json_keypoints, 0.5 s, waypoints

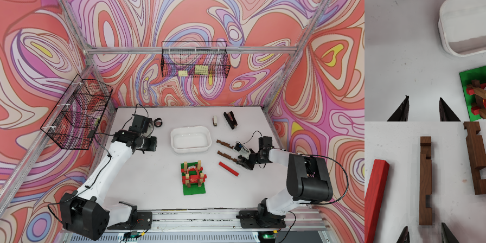R 294 -266 29, 31 50 -81, 85 -53 0, 34. L 295 212 204, 44 -17 -88, -15 -98 12, 33. Camera -121 64 885, 64 0 -77, -1 -100 0
{"right": {"points": [257.0, -325.0, 126.4, 271.3, -251.1, 29.1, 317.0, -280.0, 28.9]}, "left": {"points": [242.6, 232.9, 309.5, 291.1, 186.0, 206.8, 299.3, 238.3, 200.6]}}

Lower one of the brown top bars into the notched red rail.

{"right": {"points": [259.9, -318.2, 115.2, 273.1, -245.4, 17.0, 319.3, -273.8, 17.1]}, "left": {"points": [242.5, 232.8, 309.4, 291.2, 185.5, 206.9, 299.3, 238.1, 200.5]}}
